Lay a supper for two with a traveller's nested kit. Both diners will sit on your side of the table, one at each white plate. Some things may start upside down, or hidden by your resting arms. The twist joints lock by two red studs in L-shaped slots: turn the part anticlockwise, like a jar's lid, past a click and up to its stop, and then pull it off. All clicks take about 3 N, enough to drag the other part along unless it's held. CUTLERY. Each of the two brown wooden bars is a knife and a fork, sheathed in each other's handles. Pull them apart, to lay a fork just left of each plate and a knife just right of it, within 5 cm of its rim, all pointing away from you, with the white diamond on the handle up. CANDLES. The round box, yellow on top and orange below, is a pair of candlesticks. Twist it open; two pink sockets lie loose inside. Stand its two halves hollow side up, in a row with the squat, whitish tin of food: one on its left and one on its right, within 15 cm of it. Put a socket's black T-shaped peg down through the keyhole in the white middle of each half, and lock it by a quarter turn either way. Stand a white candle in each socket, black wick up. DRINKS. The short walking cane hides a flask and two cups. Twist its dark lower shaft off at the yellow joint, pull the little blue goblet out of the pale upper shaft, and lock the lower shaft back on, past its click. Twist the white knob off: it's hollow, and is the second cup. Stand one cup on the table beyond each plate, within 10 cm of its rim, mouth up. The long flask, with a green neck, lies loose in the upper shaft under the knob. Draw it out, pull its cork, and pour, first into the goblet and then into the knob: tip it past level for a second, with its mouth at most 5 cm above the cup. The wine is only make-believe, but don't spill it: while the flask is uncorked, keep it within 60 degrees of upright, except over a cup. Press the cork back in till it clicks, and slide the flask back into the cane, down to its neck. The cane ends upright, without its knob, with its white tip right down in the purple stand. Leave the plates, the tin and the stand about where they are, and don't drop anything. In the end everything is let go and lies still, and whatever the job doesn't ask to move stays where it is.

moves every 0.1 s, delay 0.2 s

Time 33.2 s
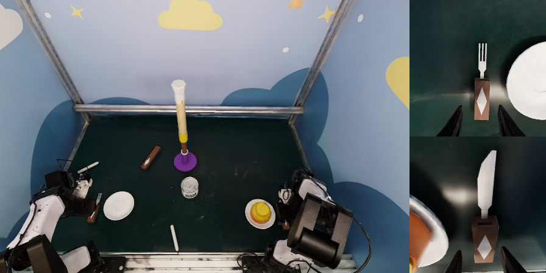C550 R586716322497599487600503500045 L393708332498596528600502500045

R500476501 L518483530494503501500
R501475502501500499500 L520491530494502501500
R501475503 L523497531493503501500
R501479503503500498500 L517499523494501501500
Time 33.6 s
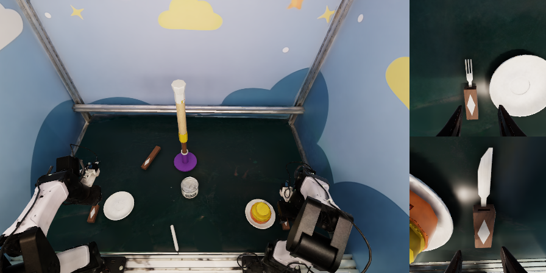C550 R586710322496599485600504500045 L400702342500597523600502491045

R502482505503500498500 L517499524494501502500
R502484506504500498500 L520500526493502502500
R503484508505500498500 L525501530492504502500
R503486508505500498500 L526501532493504501500
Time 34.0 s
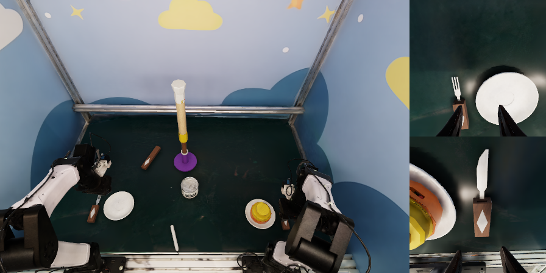C550 R586706322497599486600503500045 L407702350500599517599502486045

R503489506504500498500 L524500532493504501500
R502491505503500498500 L524499532493505502500
R502492505503500498500 L518500524494504502500
R502492506503500498500 L518501522494505502500
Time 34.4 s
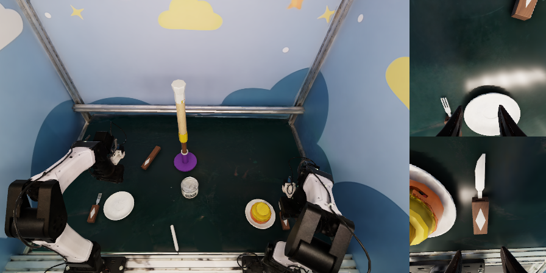C550 R586705322497599487600503500045 L416702361502599512598501480045

R502492506504500498500 L519501523493506502500
R502493506503500498500 L522501530492507503500
R501496503 L525505532492508503500
R500499502 L523509528492508503500
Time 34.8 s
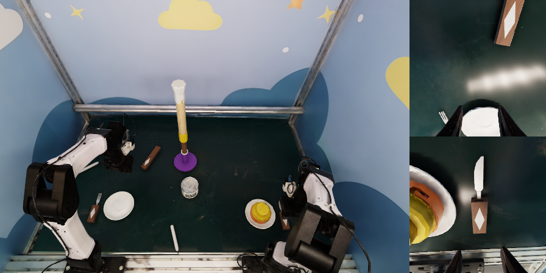C550 R587703323498599489600502500045 L424701373502600509596501473045

L520511522492508503500
L513510512492506503500
L510510509493506503500
L508509507494506502500
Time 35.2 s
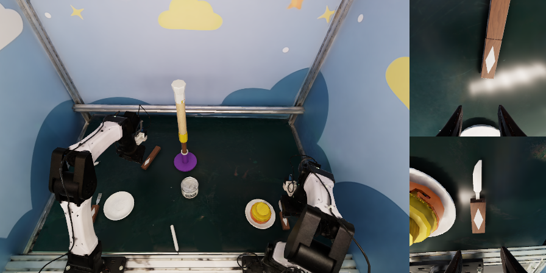C550 R587703324499599490600501500045 L431702383501600506595501468045

L508510509495505502500
L508511507495505502500
L507510505495505502500
L506509503496505502500
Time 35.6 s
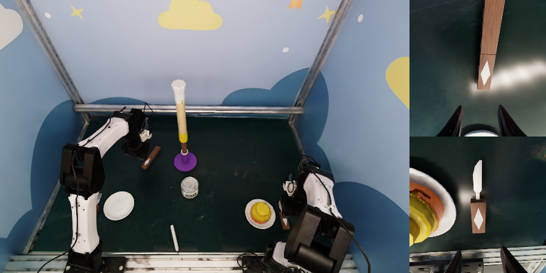C550 R587703324499599490600501500045 L434704388501600504593500465045

L505509502496505502500
L504509502496504502500
L505509504496504502500
L504509502496504502500
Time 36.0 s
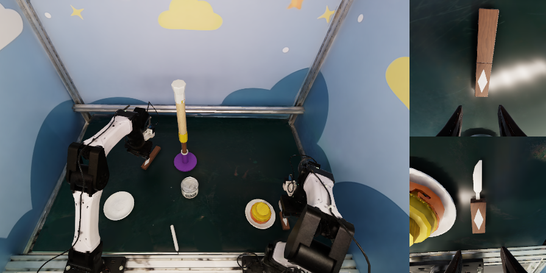C550 R587703324499599490600501500045 L436705391501600503593500462045

L502508500496504502500
L501508496496503502500
L500507496497503502500
L500507497497503502500
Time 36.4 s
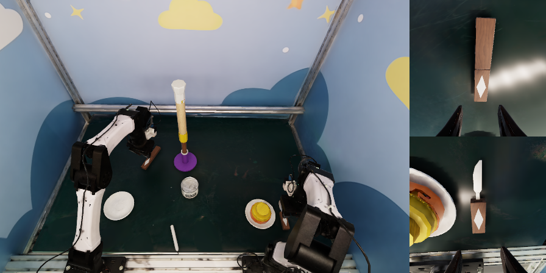C550 R587703324499599490600501500045 L437705392501600502592500461045

L500507497497503502500
L500507497497502502500
L500505498
hold
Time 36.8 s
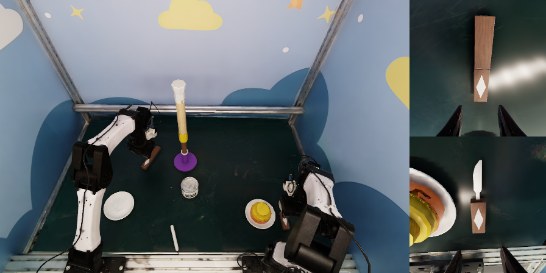C550 R587703324499599490600501500045 L437707391500600500592500460045

hold
L499498501
hold
hold
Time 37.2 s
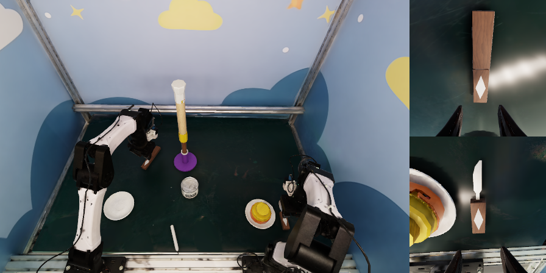C550 R587703324499599490600501500045 L437707391499600500591501459045

hold
L500509501
L501517502501500499500
L501523503
L501522502
L501519502
L501518501
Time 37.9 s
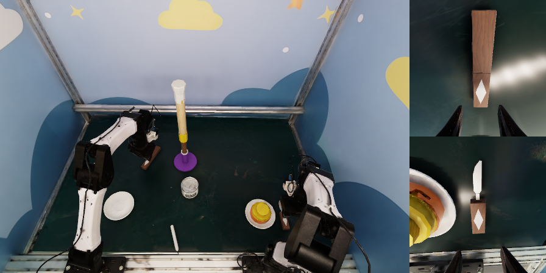C550 R587703324499599490600501500045 L437711391499600499591501459045

L501518499
L501517499
L501516499
L501516499
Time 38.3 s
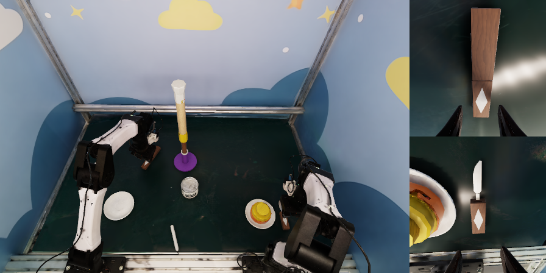C550 R587703324499599490600501500045 L437714391499600500591501459045

L501517498
L501514498
L501512499
L501509499
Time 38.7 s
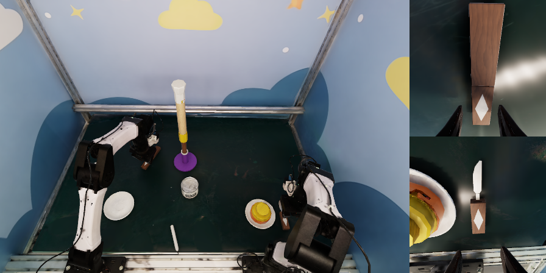C550 R587703324499599490600501500045 L437717391499600501591501459045

L501509499
L501508498
L501508497
L501507497
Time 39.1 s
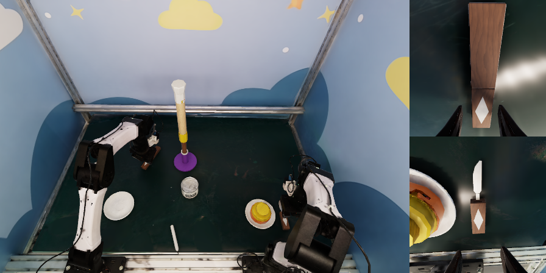C550 R587703324499599490600501500045 L437717391499600501591501459045

L501505498
L501502500
hold
hold
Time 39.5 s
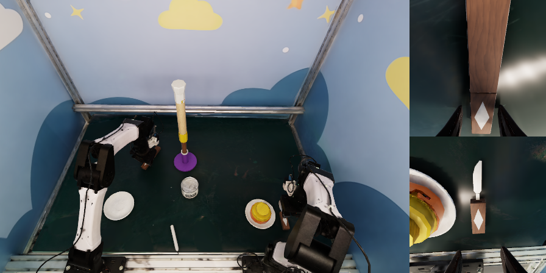C550 R587703324499599490600501500045 L437719391499600500591501459045

hold
hold
L500500500499500500492
L500499500499500500492
L500499500499500500484
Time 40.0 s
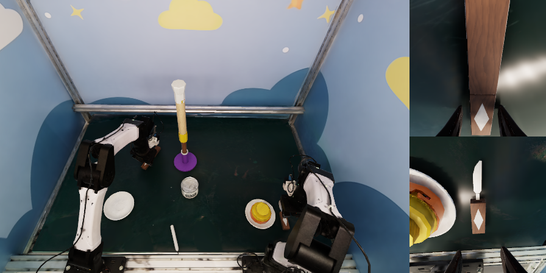C550 R587703324499599490600501500045 L437719391499600501591501459042

L500497501500500500484
L500496501500500500484
L500497501500500500485
L500498501500500500492
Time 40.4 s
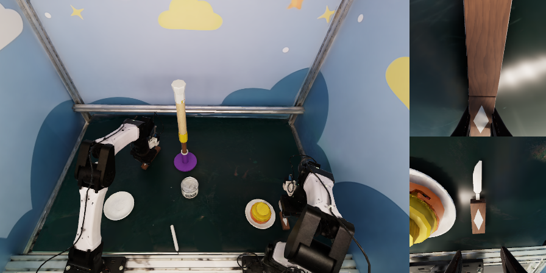C550 R587703324499599490600501500045 L437720391499600500591501459024

L500499500500500500492
L500499500500500500492
hold
hold
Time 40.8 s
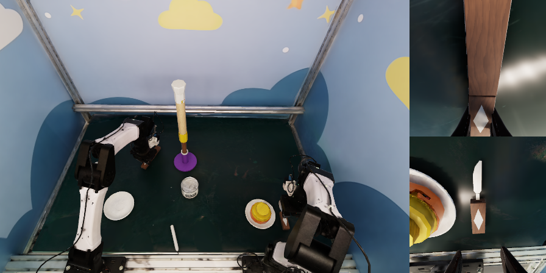C550 R587703324499599490600501500045 L437719391499600499591501459024

hold
R493495496501501503517 L500488501
R486491492501501506517 L500475500501500500490
R474485487501503510509 L500466498506504500490
R463480482501504514500 L500462494511508501490
R463481483500504514500 L500463492512509501490
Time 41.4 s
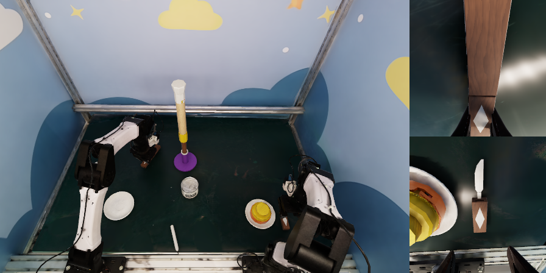C550 R586702323498599490600502500062 L437717391499600500591501459024

R458482485500504517500 L502460499519511500490
R454483487500505519500 L503462506523512499490
R450483492502506521500 L502468506525514500490
R447483495503507522500 L503469509527514500490
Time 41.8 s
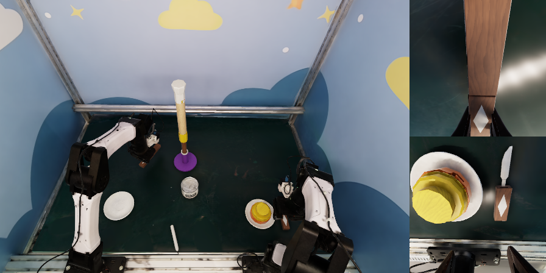C550 R576697320486599491599514498062 L438709387499600507587504452024

R446486500503507522500 L504469508528515500490
R444488503503507523500 L505469507529516499490
R458490504503507518500 L504472510524512499490
R459491507503507518500 L504472509524513499490
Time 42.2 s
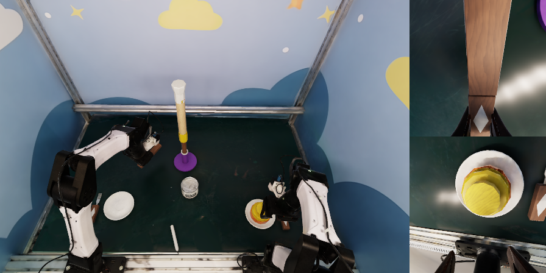C550 R562694319470595495595530496062 L438705384501597524580513442024

R457491512505507518500 L504472507524514500490
R459493513505505517500 L503475501522513500490
R457492515505506518500 L504472500523514500490
R455491518505507519500 L506469502525514499490
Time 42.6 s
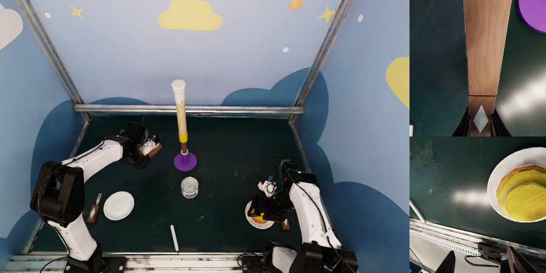C550 R549693320455589497589545494062 L438702380506592538571523433024

R457490517505506518500 L505472502523513499490
R456489519505506519500 L506471502524514499490
R454487521506506520500 L507470502525515498490
R457487520505505519500 L507472500523514498490
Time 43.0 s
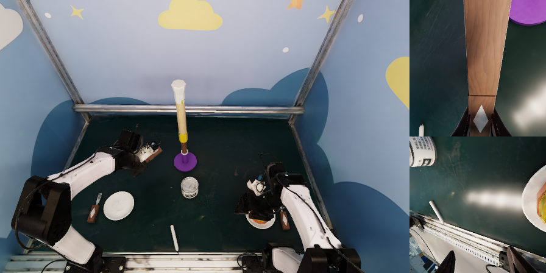C550 R539693322445584499583555491062 L438698377509587548563532430024

R456484520505505520500 L508470500524515497490
R454482522505505521500 L509469500525516497490
R457482520505504520500 L508471500524515497490
R455480519503503521500 L508470498525516497490
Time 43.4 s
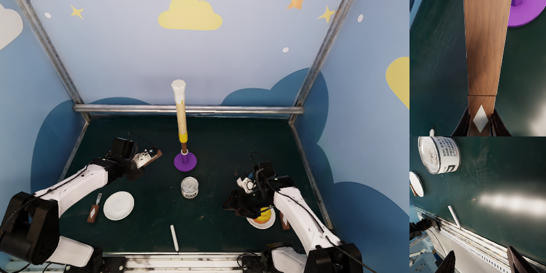C550 R525693326433575503574566490062 L438695372518579559552543427024

R452478520502503523500 L508468498526517497490
R461480516502502519500 L507471501523513497490
R460477516502501520500 L507469500524514497490
R457473516501501522500 L507468498525516497490
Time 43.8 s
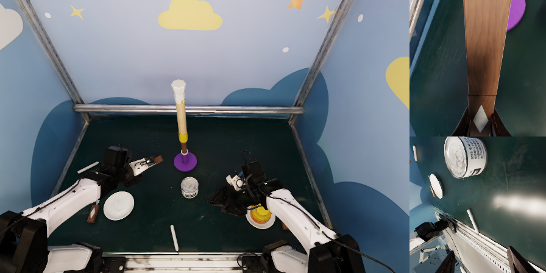C550 R515691329425566503565575487062 L440693368526571565543552426024

R465476513502500518500 L505471498522513497490
R463472513501499520500 L506469497523514497490
R461466514502498521500 L508467496525516496490
R454462514502496524500 L507468490527518497490
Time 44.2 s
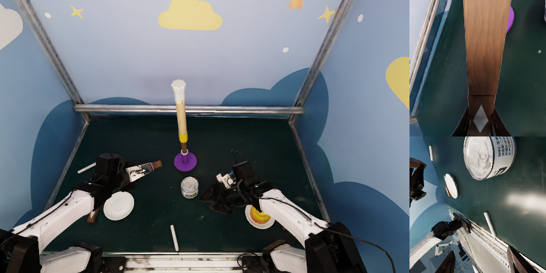C550 R505689331417556503555582483062 L440691365535563570534561428024

R453458514503495525500 L508466488529520497490
R454453515504494526500 L510463487531521497490
R454450514505493527500 L510463487531522497490
R455447514506493527500 L509463485532522498490
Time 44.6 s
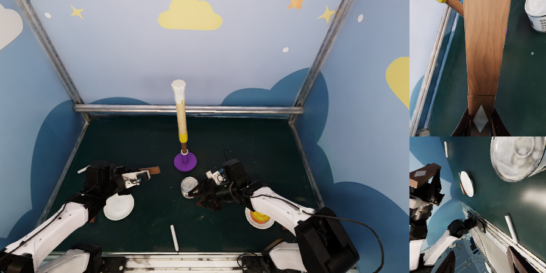C550 R493686333410543499543588479062 L440688361546551573525571434024

R455443515508492528500 L509463484532522499490
R455444514507491528500 L508464482533522499490
R455446513506490528500 L508464480534523500490
R455456511503491524500 L504470482531519501490
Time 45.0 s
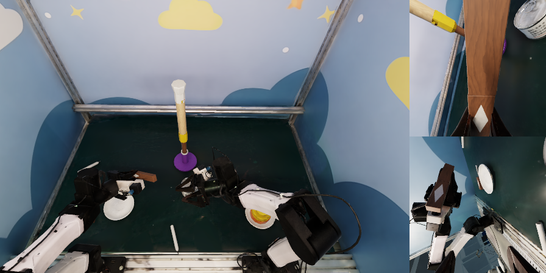C550 R479681337404525493526593476062 L441682356561533572515584448024

R456462510501492521500 L502474483528516502490
R459465508502494518500 L501478487523512502490
R464467505503495515500 L502482490518509502490
R470469503504497513500 L502484492515507502490
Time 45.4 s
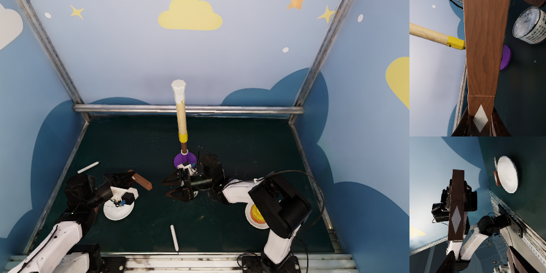C550 R465679339402512485516594470062 L440679352569520569509593463024

R479470504506499511500 L502487494512505501490
R482474505507500510500 L501490495510504501490
R484476505507501509500 L501491495509503501490
R484477504507501509500 L501492496508502500490
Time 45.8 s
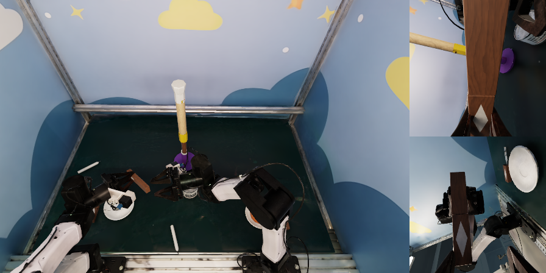C550 R458677339402507482513594467062 L440677352572517567507595469024

R485478503507501508500 L501493496507502500490
R486477504508501508500 L501493497506501500490
R489477505508501508500 L500492499505501500490
R489478505508501508500 L500494500504500500490
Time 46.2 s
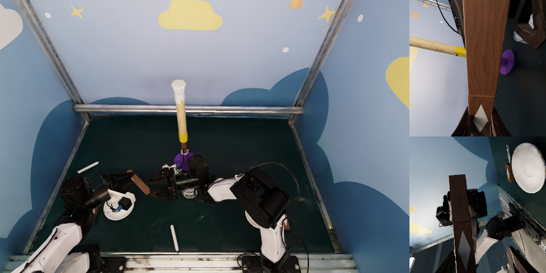C550 R455677338402506481513593467062 L440677351573515566506596471024

R489480503507500508500 L500498500
R490480503507500508500
R492479503508500508500
R493477502508500508500
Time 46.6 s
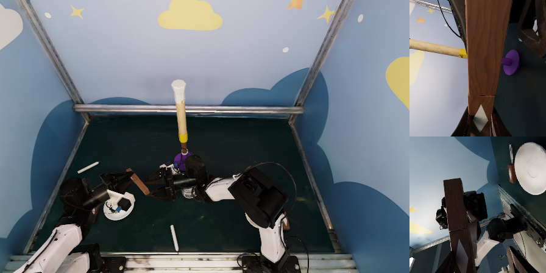C550 R453677338402506482512594467062 L440675351574512567506597476024

R494477502508500508500
R494477502508500508500
R494477501508499508500
R495479501508499508500
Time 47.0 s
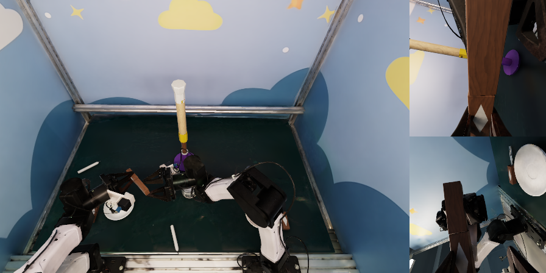C550 R452677338402506482512594467062 L440675351574512567506597476024

R497483500506499506500
R500492501504500503500
R502498502
R502500502
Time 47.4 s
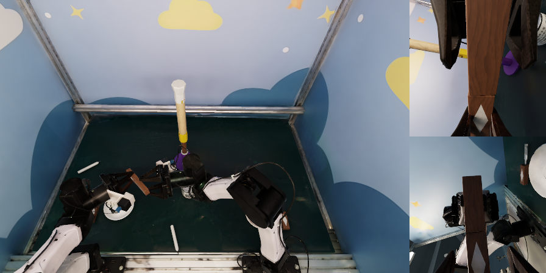C550 R450671338402501482506596473062 L440675351573512567506597476024

R502500502
hold
hold
R501500500500500500492
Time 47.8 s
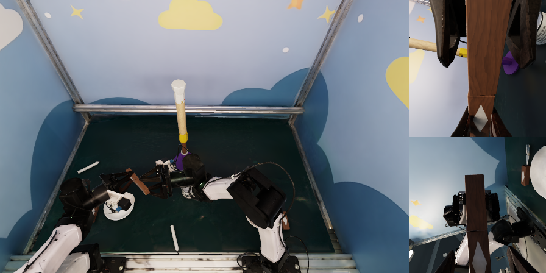C550 R450671338402501482506596474062 L440675351573512567506597476024

R501500500499500500492
R501500500499500500484
R501500500499500500484
R501500500499500500484
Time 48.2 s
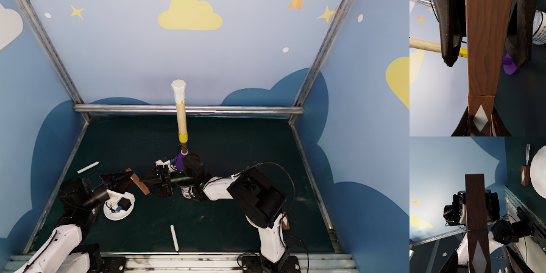C550 R450671338402501481506596474050 L440675351573512567506597476024

R501500500499500500484
R501500500499500500484
R501501500499500500484
R500502500499500499485
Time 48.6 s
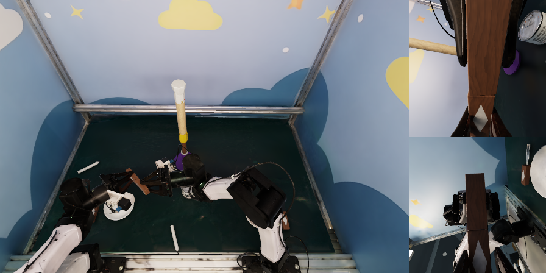C550 R450671338402500481505596474025 L440675351573512567506597475024

R500502500499500499485
R500502500500500499492
R500502500500500499492
R500502500500500499492
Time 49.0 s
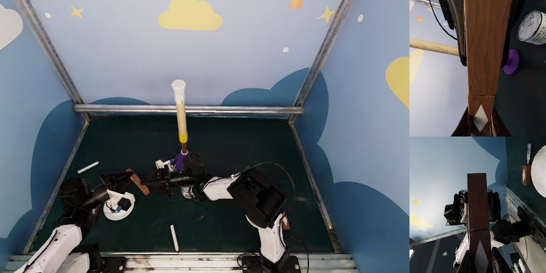C550 R450671338402500481505596474024 L440675351573512567506597475024

hold
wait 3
R501501498 L499500502
R502500496 L498500504
R503498492 L498500507
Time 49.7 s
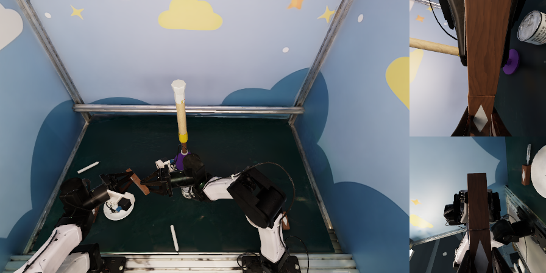C550 R450671338402501481506596474024 L440675351573513567506597475024

R504494488501500501490 L498498510
R508491486 L492495512504500501490
R513488484502499502490 L487492514505499501490
R518484479503497503490 L479492519506497501490
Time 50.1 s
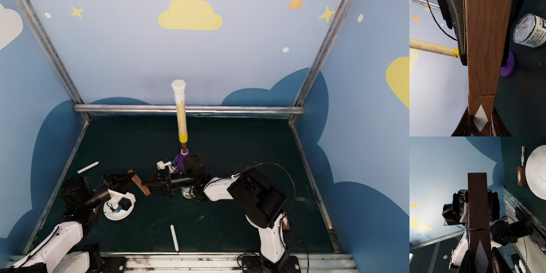C550 R451674338401503484508596472024 L441678351576514563507595471024

R521483474503496503490 L473492524507495502490
R520484477502496503490 L475491524507496503490
R516487482502498503490 L483489518508499503490
R511489488502499503490 L492488511508502503490
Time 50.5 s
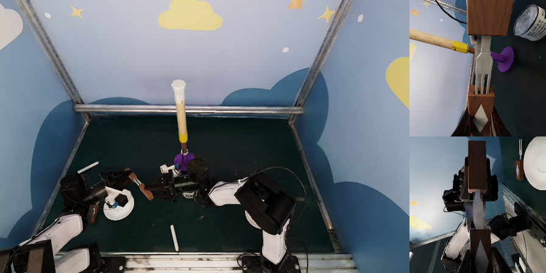C550 R456671332402503483508596472024 L434680357573515567509595469024

R509490490502499503490 L495491507507503502490
R508488492502499503490 L496493506506503502490
R508487492502499504490 L494493507506502502490
R508487491502500504490 L494493508506502502490
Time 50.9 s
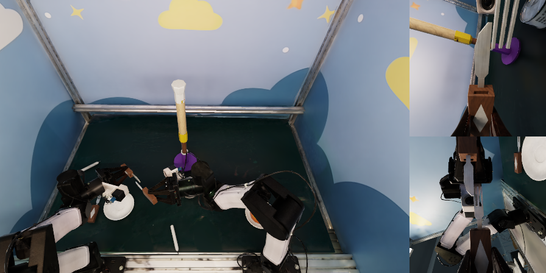C550 R459671329402503482509596472024 L432680360573514567509595471024

R508488492502500503490 L494493508505502502490
R507488493502500503490 L495493507505502502490
R505487495503500504490 L497492504505503503490
R503490496502500503490 L499493502505503502490
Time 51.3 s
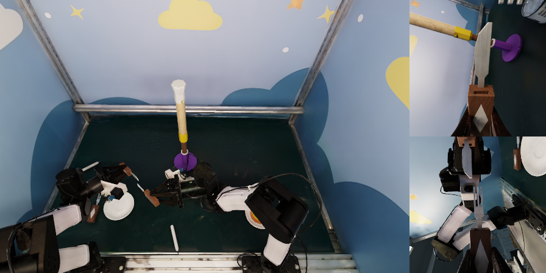C550 R461670328402503481508596472024 L430680362572514568509595471024

R502493497 L500493501504503502490
R502492497502500503490 L500495501503502501490
R502492497502500503490 L500495501503502502490
R502492497502500503490 L500496501503502501490
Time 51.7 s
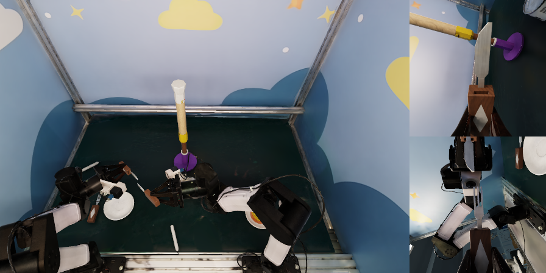C550 R461669327402503481508596472024 L429680362573513568508596473024

R502492498502500503490 L500497500
R501492499502500503490
R500494499
R500497499
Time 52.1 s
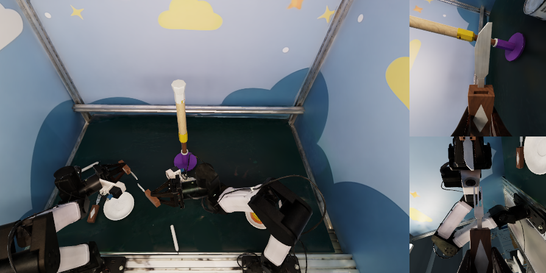C550 R461669327402502481507596473024 L429679362574512567507597475024

hold
hold
hold
hold
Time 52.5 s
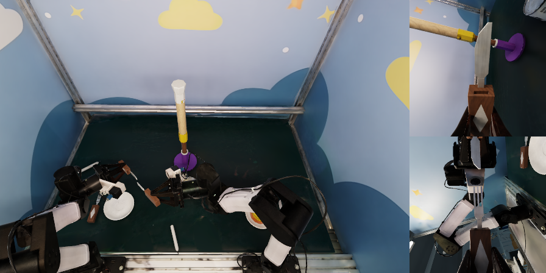C550 R461667327402500481505596474024 L429678362574512566507597475024

R504504500501501497490 L501502499497496499490
R509506500502502494490 L501504497494494499490
R515513500503503489490 L501509495489488497490
R519521502503504485490 L501516493483484496490
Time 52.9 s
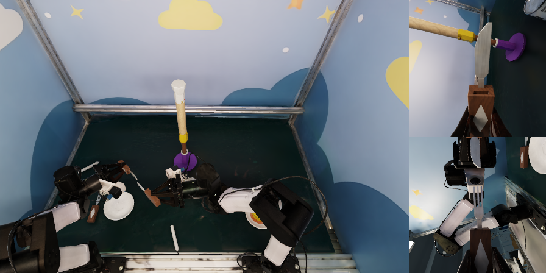C550 R462667326402501481506597475024 L429678362573512568507597476024

R522531503502504480490 L500526492478481494490
R524539502501505477490 L496531493475478494490
R526543500500505475490 L492535492473476495490
R528543499500505475490 L490537491473475495490
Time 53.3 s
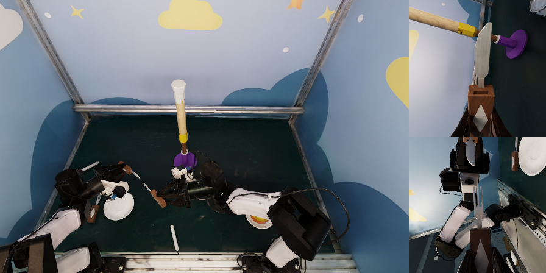C550 R468668326402513485515597480024 L430678360564517575512594468024

R530542499502505475490 L489537489473473496490
R532541500503505475490 L488539488473473496490
R534537500506505475490 L489535486474473496490
R535534500508504476490 L489532485475472496490
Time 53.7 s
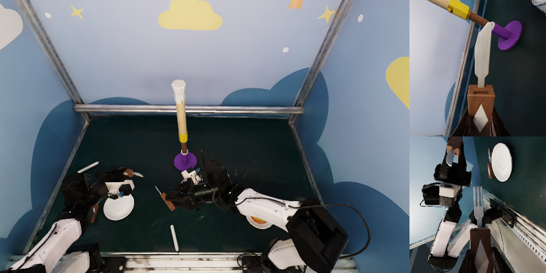C550 R476675326405531491532593483024 L430683358549530581522586454024

R536531500509504476490 L491529484476472496490
R536529501509504477490 L491524485478472496490
R536528501509504476490 L490519486479472496490
R536527501509504476490 L490512488482472496490
